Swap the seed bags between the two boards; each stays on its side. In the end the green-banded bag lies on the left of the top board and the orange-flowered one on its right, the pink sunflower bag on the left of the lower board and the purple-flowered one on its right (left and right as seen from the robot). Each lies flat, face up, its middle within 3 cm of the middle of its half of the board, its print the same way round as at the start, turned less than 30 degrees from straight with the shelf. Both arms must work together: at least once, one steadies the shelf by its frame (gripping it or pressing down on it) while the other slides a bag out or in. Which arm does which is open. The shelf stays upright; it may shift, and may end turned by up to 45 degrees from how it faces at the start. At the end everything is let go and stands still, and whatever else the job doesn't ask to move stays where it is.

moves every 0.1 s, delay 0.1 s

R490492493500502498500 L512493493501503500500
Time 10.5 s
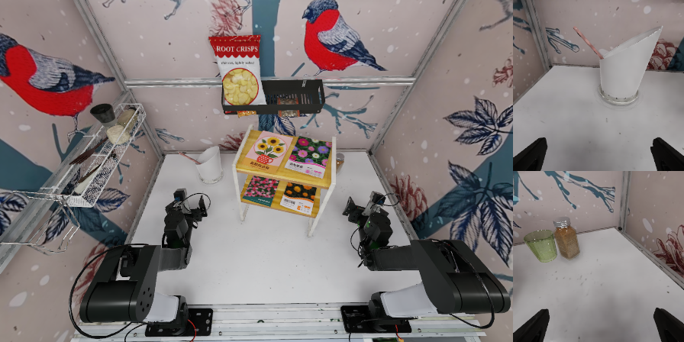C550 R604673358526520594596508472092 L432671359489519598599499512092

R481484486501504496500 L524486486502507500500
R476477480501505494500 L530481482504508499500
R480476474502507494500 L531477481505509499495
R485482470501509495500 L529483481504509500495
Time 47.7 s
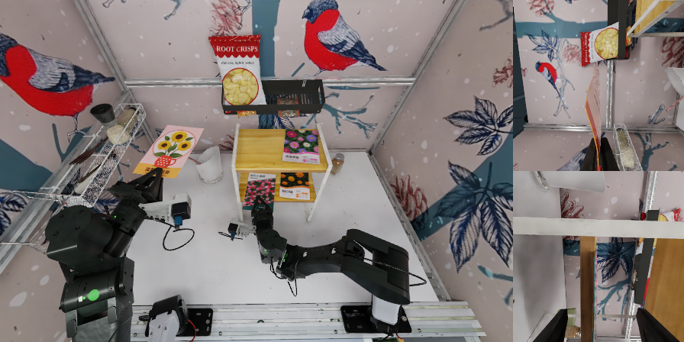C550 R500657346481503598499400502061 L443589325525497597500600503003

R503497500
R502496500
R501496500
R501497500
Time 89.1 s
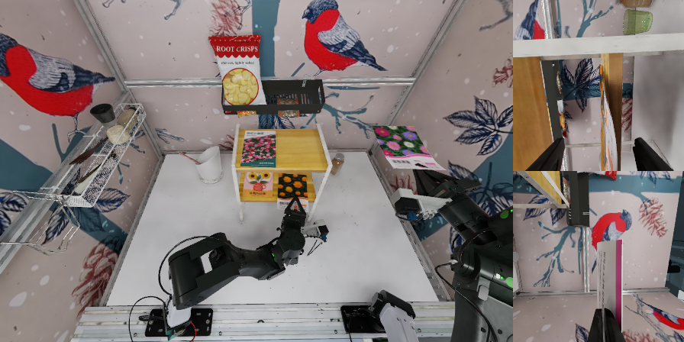C550 R592590329473498596502400498003 L533656343523501597496600499061

hold
hold
hold
L500500500500501500460
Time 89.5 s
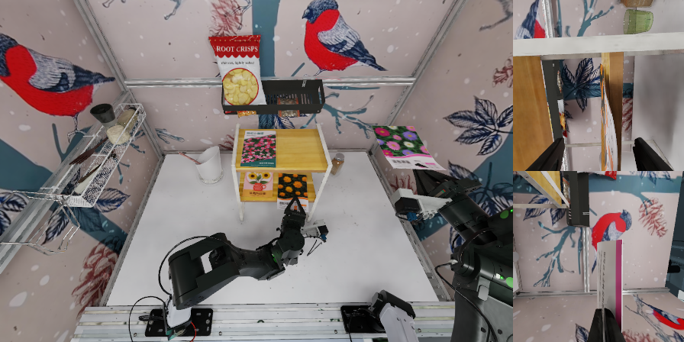C550 R592590329473498596502400498003 L533655343523501597496600500061

L500500500500501500460
L501500500500501500460
L501500500500501500479
L501499500500501500491
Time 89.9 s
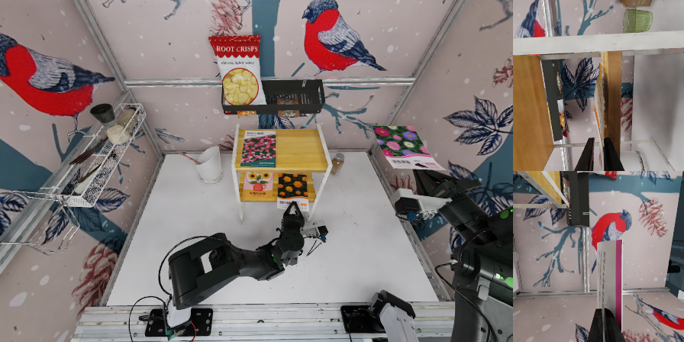C550 R592590329473498596502400498003 L533656343523501597496600500004

hold
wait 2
L499492488500497500497
L498485475500494500497
L496481463500492500497
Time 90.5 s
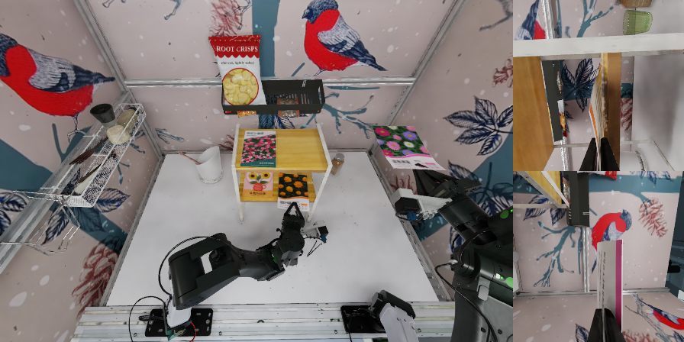C550 R592590329473498596502400498003 L534656341522501597496600500004

L491477458501492500497
L486478469501491499497
L483482470501492499497
L484485468501494500497
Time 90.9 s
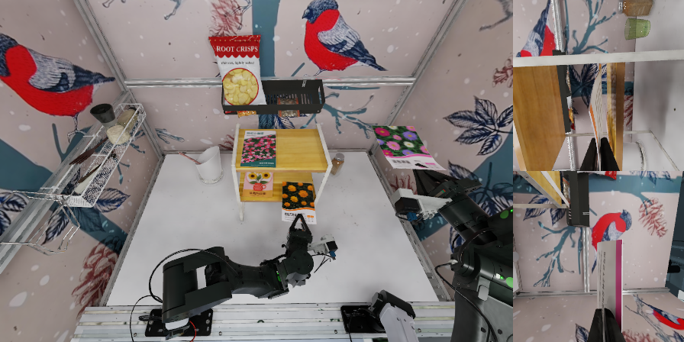C550 R592590329473498596502400498003 L534651326520500598496600501003

L485486463501495500497
L488479460502497498497
L488472462502497496497
L487472470502496496497
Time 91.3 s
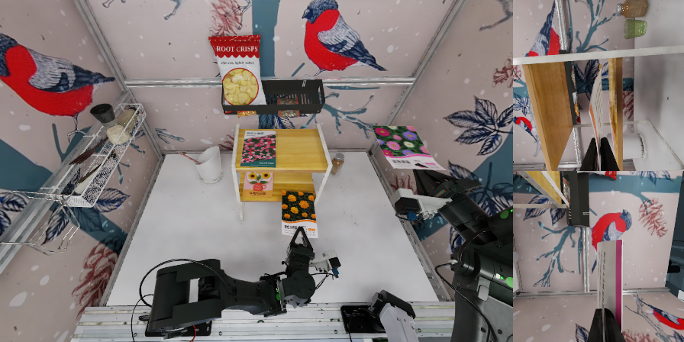C550 R592590329473498596502400498003 L534648314522499598494600503003

L487461477501496497497
L487452481501496498497
L489437488500496498497
L493425494500497498498
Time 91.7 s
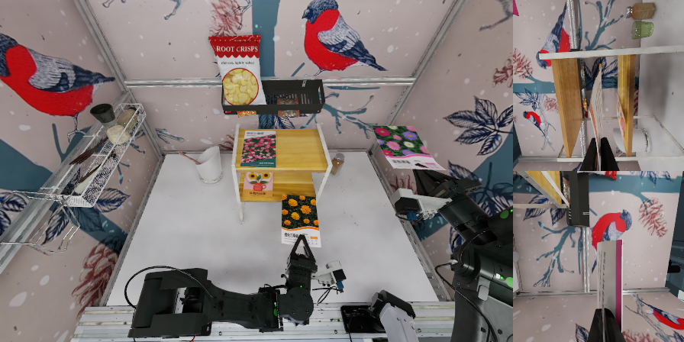C550 R592590329473498596502400498003 L532637306521497598496600504003

L495421499
L495424501500498503498
L496436507500498506497
L497445513500497507498
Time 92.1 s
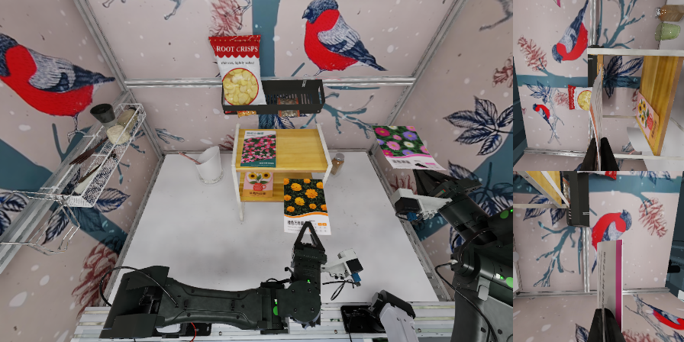C550 R592590329473498596502400498003 L532612306519495598503600504003

L498465526500497507498
L499481539500496506498
L500493540500497505498
L505500541499499503498
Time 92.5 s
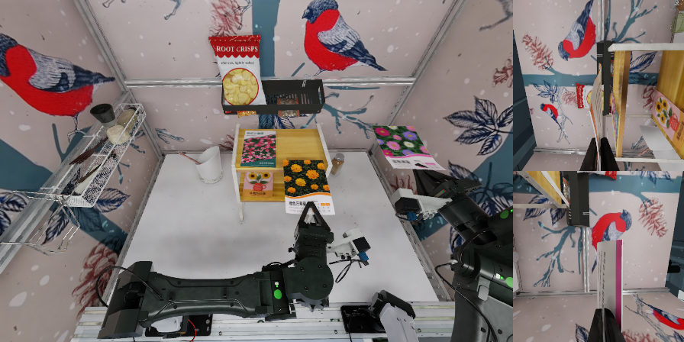C550 R592590329473498596502400498003 L531604316513496599498600505003

L510503540
L511502539499501500498
L510503538498501499498
L511502533
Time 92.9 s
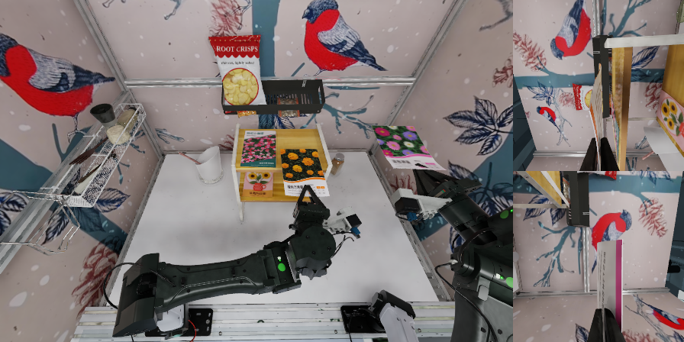C550 R592590329473498596502400498003 L533607328512497599495600503003

L510501529498502498498
L507499521499502498498
L506498518499502498498
L506498516
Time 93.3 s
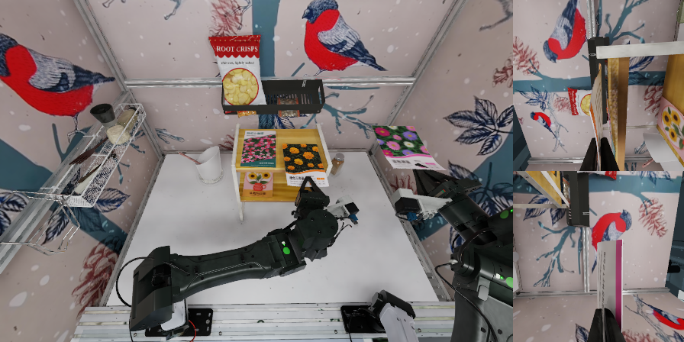C550 R592590329473498596502400498003 L535609335513499599494600502003

L505497516
L504497515499501498498
L503496513
L503495512499500497498
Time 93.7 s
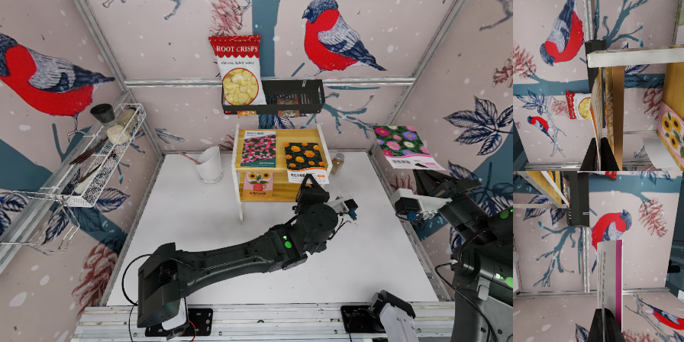C550 R592590329473498596502400498003 L537611339513500599494600501003

L502495512499500497498
L502496512
L501496510
L500495508
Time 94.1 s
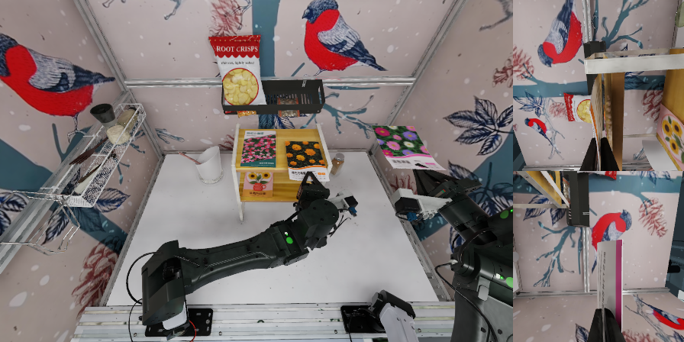C550 R592590329473498596502400498003 L537612342513500599494600500003

L500494505
L499493505
L499493505
L499493505
L499493505
L499493505
L499493505
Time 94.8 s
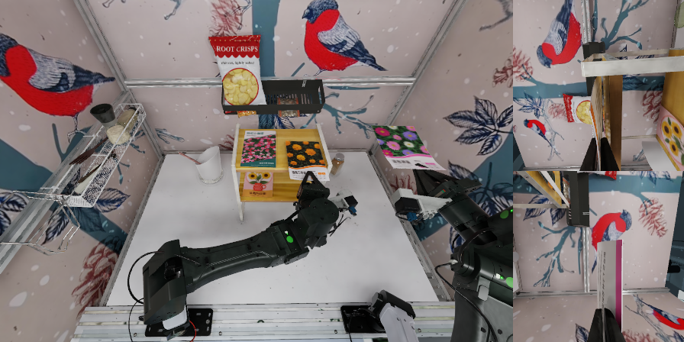C550 R592590329473498596502400498003 L538612342514501599494600500003

L498494504
L499497502
hold
hold
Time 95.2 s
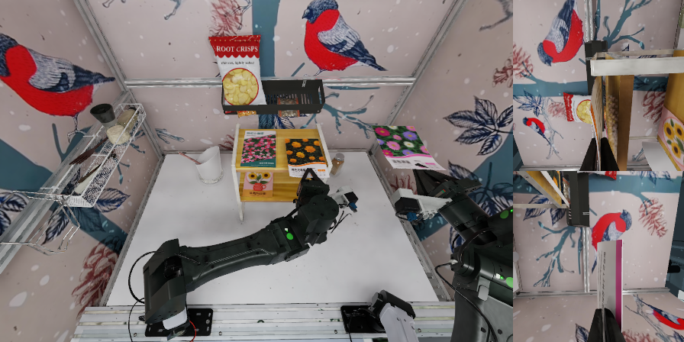C550 R592590329473498596502400498003 L537610343513500599496600500003

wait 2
L499503500
L498508501
L497512501
L496516501
L496516501499500500518
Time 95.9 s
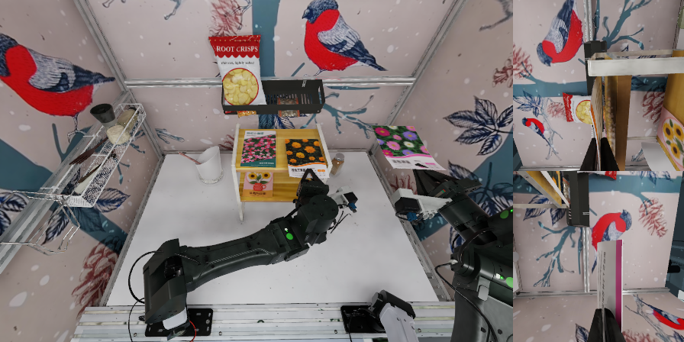C550 R592590329473498596502400498003 L537612343513501599496600500003

L497511500500500500518
L497509500500500500534
L498509499500500500520
L497510500495501501522
